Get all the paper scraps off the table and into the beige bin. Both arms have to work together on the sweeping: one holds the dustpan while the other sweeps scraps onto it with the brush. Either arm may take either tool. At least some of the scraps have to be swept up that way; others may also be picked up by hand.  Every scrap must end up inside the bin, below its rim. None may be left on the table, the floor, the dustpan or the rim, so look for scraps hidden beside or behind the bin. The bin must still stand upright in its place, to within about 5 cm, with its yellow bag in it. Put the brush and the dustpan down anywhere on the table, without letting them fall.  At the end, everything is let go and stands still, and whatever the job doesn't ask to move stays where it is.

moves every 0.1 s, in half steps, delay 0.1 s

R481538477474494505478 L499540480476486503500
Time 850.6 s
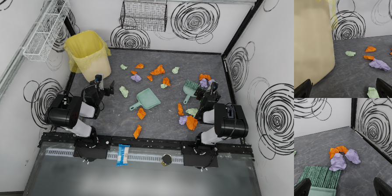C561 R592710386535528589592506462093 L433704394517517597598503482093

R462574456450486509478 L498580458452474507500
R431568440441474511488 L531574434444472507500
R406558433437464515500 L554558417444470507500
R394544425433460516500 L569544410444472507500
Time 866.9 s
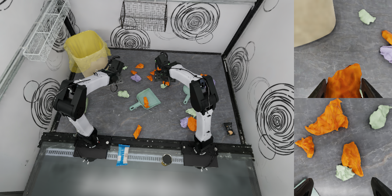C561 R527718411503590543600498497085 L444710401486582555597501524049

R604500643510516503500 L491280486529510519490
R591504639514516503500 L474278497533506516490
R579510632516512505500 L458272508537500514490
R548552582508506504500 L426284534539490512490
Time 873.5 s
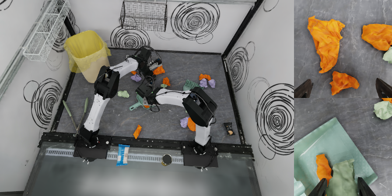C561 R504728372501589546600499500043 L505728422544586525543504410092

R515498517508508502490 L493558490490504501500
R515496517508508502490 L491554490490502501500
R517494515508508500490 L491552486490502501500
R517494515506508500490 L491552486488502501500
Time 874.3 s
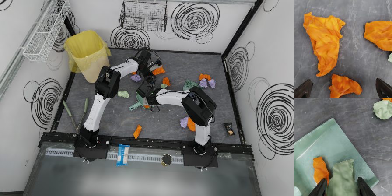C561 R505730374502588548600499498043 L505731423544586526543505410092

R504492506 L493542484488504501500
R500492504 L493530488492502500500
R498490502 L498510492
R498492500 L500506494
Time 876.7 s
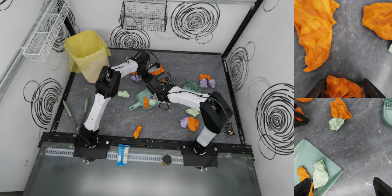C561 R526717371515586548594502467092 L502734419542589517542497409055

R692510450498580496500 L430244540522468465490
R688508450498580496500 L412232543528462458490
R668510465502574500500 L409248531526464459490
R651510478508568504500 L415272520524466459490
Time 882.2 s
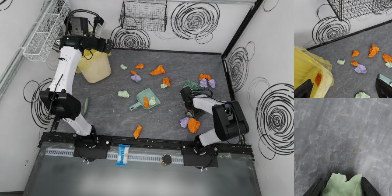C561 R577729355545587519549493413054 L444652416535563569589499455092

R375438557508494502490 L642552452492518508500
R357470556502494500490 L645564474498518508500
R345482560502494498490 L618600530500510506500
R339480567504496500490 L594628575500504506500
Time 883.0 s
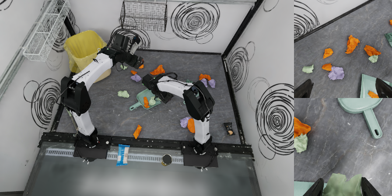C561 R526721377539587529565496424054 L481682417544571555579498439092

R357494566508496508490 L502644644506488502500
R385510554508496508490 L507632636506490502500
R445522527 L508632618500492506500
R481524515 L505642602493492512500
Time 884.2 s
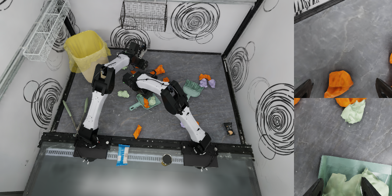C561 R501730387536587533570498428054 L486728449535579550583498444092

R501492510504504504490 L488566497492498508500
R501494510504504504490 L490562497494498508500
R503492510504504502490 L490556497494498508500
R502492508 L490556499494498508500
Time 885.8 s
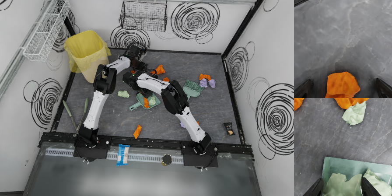C561 R500729389535587534568501427054 L485735449532581549583501445092

L498504494
L498504494
L498504494
R500500498500500500540 L498504494496500500460
R500500498500500500540 L498504494496500500460
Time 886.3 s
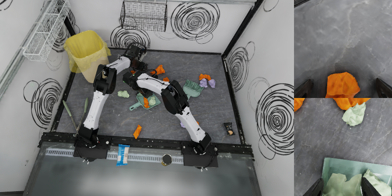C561 R501729389536587534568500427056 L485735449532581549583500445083

R500500500500500500533 L496504496496500502460
L496504496496500502460
L496504496498500502460
L498502498498500500460
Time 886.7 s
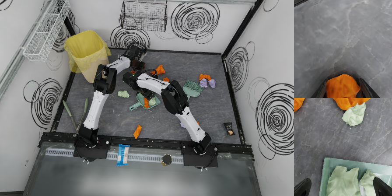C561 R501729389536587534568500427092 L485736449532581548583500444044

L500490504502500498460
L505480510508500496460
L502438502513500489490
L500396496519500483490
L488354467519500483490
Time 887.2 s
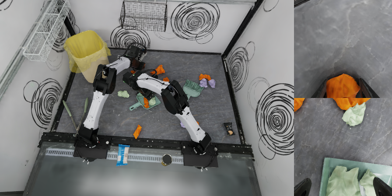C561 R501729389536587534568500427092 L485735448532581549583500444043

L485312453521502481490
L481286443523502483490
L479280439523502485490
L472294417517502487490
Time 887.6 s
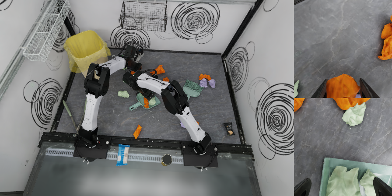C561 R501729389536587534568500427092 L479721435533582548583499444043

L464318396508502492490
R502500498 L458330380502502494490
R506500496498500498500 L455330374502502496490
R510490491496500496500 L451326374
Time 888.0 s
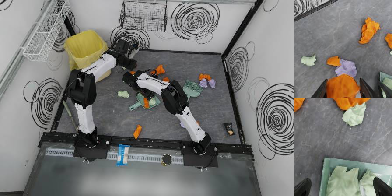C561 R501729389536587534568500427092 L473697419533581548583499444043

R515478487494500492500 L449328374504502496490
R512448503500496492500 L433324405510496491490
R507422522508494494500 L419316436515488489490
R518420569521490487500 L394322502527476485490
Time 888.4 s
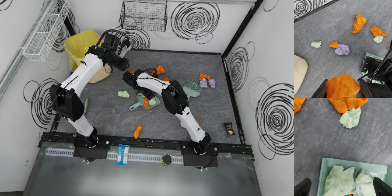C561 R501725388538587533568498427092 L463674401532582548584500446043

R534430608529488476500 L382336544533470482490
R550458654538486466500 L376376585533464482490
R559490679542486456500 L380408612529460484490
R565520679538486452500 L393436628527462487490
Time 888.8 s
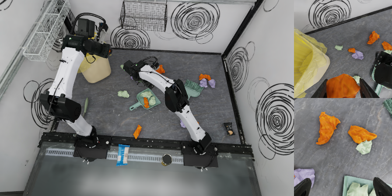C561 R505713406541577549571506430092 L441653408523574563593501464043

R561524673536484454500 L399444633527462489490
R549532638524484467500 L402446623532466492490
R536538610513486479500 L400440619536470496490
R510558578502490500500 L412482583524480501490
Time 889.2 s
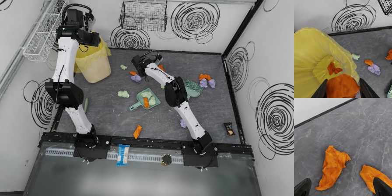C561 R517719429553561559575499434092 L423655427512573568599500483043

R491582555495492516500 L425522554512488501490
R481584529493492516500 L451536525506496502490
R477578511493492514500 L469532518506500502490
R476558507497492510500 L489496521514504501490
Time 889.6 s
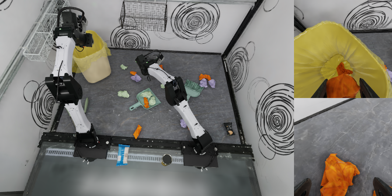C561 R519729436551563559576499435092 L410667431505577563600500492043

R478550503496494508500 L501464526520504499490
R480546499496494504500 L510448530524504499490
R480544499496494504500 L514448529524504499490
R482536499496496504500 L509448528524504499490
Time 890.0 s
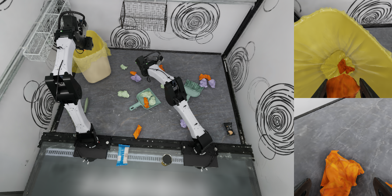C561 R519731436550563559577499436092 L410670431505578562600500492043

R486532501498496504500 L507448528524502497490
R486530501498496504500 L507448528524502497490
R486526501498496504500 L507448528524502497490
R486526501498496504500 L507448528524502497490
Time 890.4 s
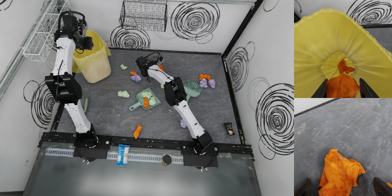C561 R519732436550563559577499436092 L410669431505578562600500492043

R486526499498496504500 L509450524522502499490
R488524499496496504500 L507456518518502499490
R490514497 L507464512514502499490
R492506498 L504472506510502499490
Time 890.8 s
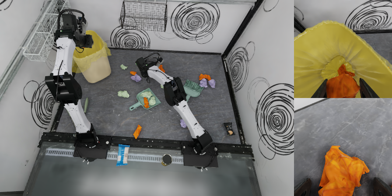C561 R518735437549564559577500436092 L410666434506574567600500491043

R494502498 L504482500
R494502498 L502488496
R496502498 L502490494
R496502498 L500490494
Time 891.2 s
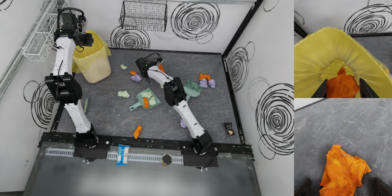C561 R517735437548565559578500437092 L410665435507572569600500490043

R498502498 L500492494
L500494496
hold
hold
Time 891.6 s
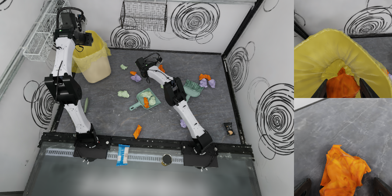C561 R517735437548565559578500437092 L411663435507571570600500490043

L500506500
L500506500
L500504500
L500506500
L500506500
L500504498
L500504498
L498504498
R498502498500500500460 L498504498498498500540
R498504498500500500460 L498506498498498498540
R500504498500500500460 L502480504506494498537
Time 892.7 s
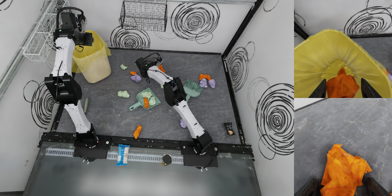C561 R517735437548565559578500437066 L411663434507571570599500490064

R502504500500502500460 L504454508512488497506
R504504500500502500460 L528426497522478499500
R504504500500502500460 L549402483530468500500
R506494500502502496490 L596424455528462501500
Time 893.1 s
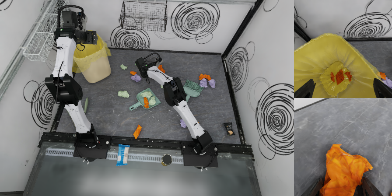C561 R517735437548564560578500437058 L416656434503567574600500496085

R510484501506502492490 L625450435524458499500
R504446500513502485490 L645498438516462495500
R498408498523502481490 L646532454510466493500
R491388474523502485490 L623584484498472494500
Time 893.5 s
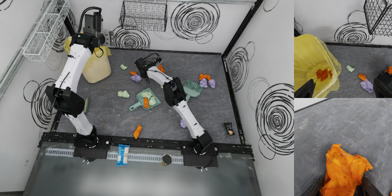C561 R516735436549563560578499437058 L442650423499560580600499502085

R483370453525502489490 L608620502488478497500
R475378409518502499490 L580660528478488497500
R468386382512502507490 L562696545468498498500
R467404360509502510490 L539716552462504500500
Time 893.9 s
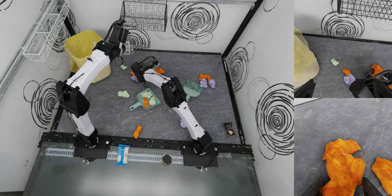C561 R511731423548563561581495441058 L463664420500565576600496504085

R464424350503500514490 L535712550460510500500
R468440353499500512490 L531698554464512500500
R473446361499502512490 L531692554468514502500
R470446377501502514490 L531680554474514501500
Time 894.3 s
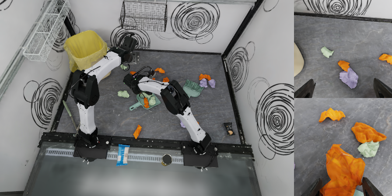C561 R503726397542569559583496445058 L469696426502579561600497501085

R466448384503500514490 L533664556482512499500
R478464415507500512490 L520646539488508501500
R489482444508502508490 L505638524492504502500
R507492484510504501490 L492612508494502504500
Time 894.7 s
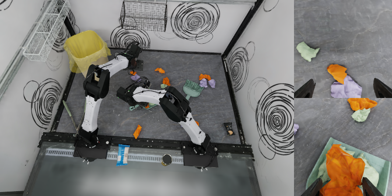C561 R495727376535575556586499448057 L474720432505585552600497496085

R513492511512506499490 L486600499494500504500
R515490523514504497490 L484584495492498506500
R517492525514504495490 L482572497492498506500
R521490527514502493490 L482564495492498506500
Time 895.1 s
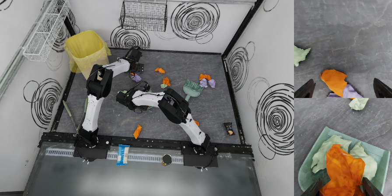C561 R495730373534576555585500448057 L475728433506585552600496495085

R522484529514502491490 L480560493492498506500
R520480529514502491490 L479560489490498507500
R520476529514502491490 L479558489490498509500
R520476529512502491490 L477556489490498509500
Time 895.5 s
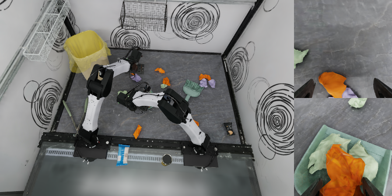C561 R495731372534576556585501448057 L475729434506585553600496495085

R520476529512502491490 L477556487490498509500
R520476529512502491490 L477558487490498509500
R517476527512502491490 L479552487490498509500
R513478521512500491490 L484532493494498506500
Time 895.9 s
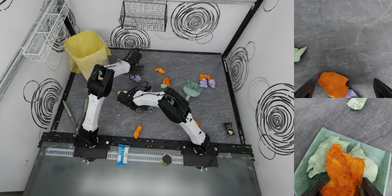C561 R496731374535576555584501446057 L474734433505586551600497495085

R507480514510498493490 L490508501
R500484508508498496490 L492508498
R500488504 L494508496
R498490502 L496508496
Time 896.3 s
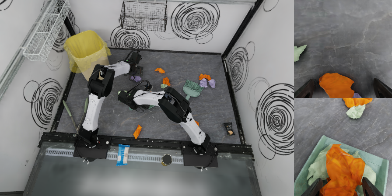C561 R498729376537572559584500446057 L473735433503586550600499496085

R496494500 L498508494
R494494498 L498506494
R494496498 L498506494
R496496500 L500506494
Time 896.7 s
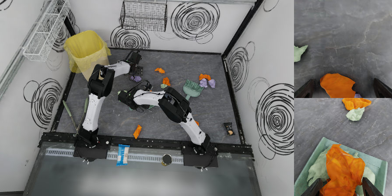C561 R498729376538571559584500446057 L473735433503586551600499496085

L500506494
L500506494
L500506494
L500506494
L500506494
L500506494
L500506494
R498498498500500502525 L500506494496500500460
R498498500500500502525 L500506494496500500460
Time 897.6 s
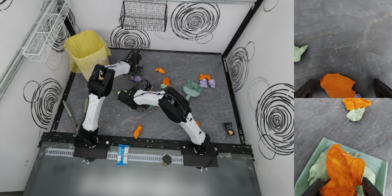C561 R498729376538571559584500446059 L472736433502586551600500497068

R498498500500500502522 L502506496496500498460
L502504496496502498460
R500498498498500500500 L502506494496502498460
R502498498 L500506492494502500460
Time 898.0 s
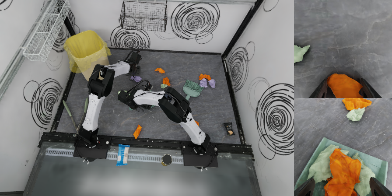C561 R498729376538571559584500446081 L472736433501586551600500497047

R504490496498500498500 L495506480488502503460
R506482496 L490504470484500505490
R504468494496498496500 L493450478488500505490
R500458496494496496500 L495396488496502502490
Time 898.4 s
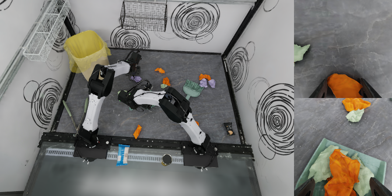C561 R498727376538571559584500446081 L471736432501587549600501497047

R487444515488486503500 L487336489510502501490
R478434531482478509500 L484274501530502498490
R493450566471460512500 L476228501546502496490
R513470597461448512500 L466212496556500495490
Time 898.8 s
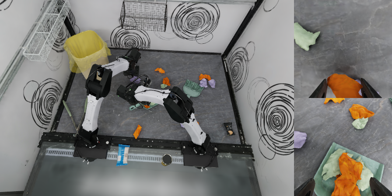C561 R495718379531574559588501452081 L469726427499590543600504496047

R531492635458430508500 L453224482558498497490
R530506657458414508500 L446248473554498499490
R516510661470396508500 L441260475554496499490
R503508664484382509500 L435256477554496499490
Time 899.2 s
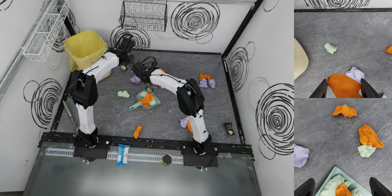C561 R506712401515585550597498474081 L464691423501579561600502496047

R501534638494370502500 L413258489558490499490
R502552616500364500500 L394256502562486497490
R513558595506368502500 L365274527562478497490
R521550587512372507500 L348294542560472497490
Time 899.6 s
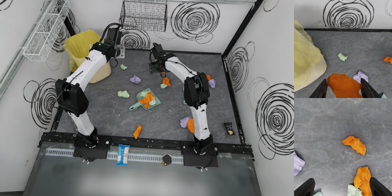C561 R515713423489588545597499525081 L451668421498568573600503501047

R518548585515392511500 L341338556552470499490
R517548587517408511500 L345370564548472499490
R493576564510432505500 L371428559534482498490
R476604535500450500500 L395480552522488497490
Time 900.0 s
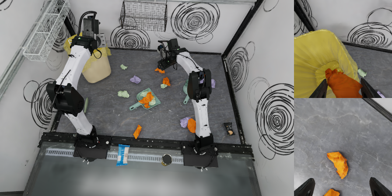C561 R525717439469585542577496564081 L423657429482560578598502520047

R466612504492468500500 L432510534512498495490
R463604490490478503500 L455524520508502496490
R467576486492484506500 L483494517514504497490
R467558490494488508500 L497462518522504499490
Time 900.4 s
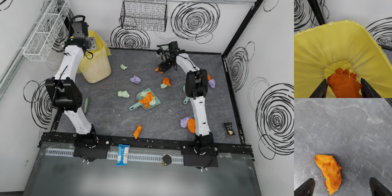C561 R525729441468587536568495573081 L408671431479568570596502527047

R470554492494490508500 L507434522528504501490
R469556490494492508500 L509424524530502502490
R469556490494492508500 L509422522530502502490
R471554489494492508500 L507424520528502503490
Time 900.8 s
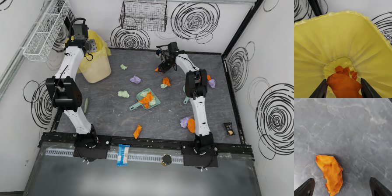C561 R524730441467587536567495574081 L408673431480568571596502526047

R474548493494492508500 L509424520528502503490
R476546493494492508500 L509424520528502503490
R476546493494492508500 L509424520528502503490
R476546493494492508500 L507428518526502503490
